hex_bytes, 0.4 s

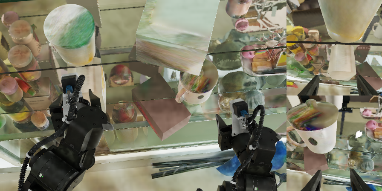R 232 941 316, -22 44 87, 97 0 25, 47. L -154 763 303, -18 44 88, 98 4 18, 61. Camera 1278, 0 93 37, 100 0 0

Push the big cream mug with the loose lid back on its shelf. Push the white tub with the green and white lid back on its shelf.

7277898928649427F08398C99337EA80C9E28215C2
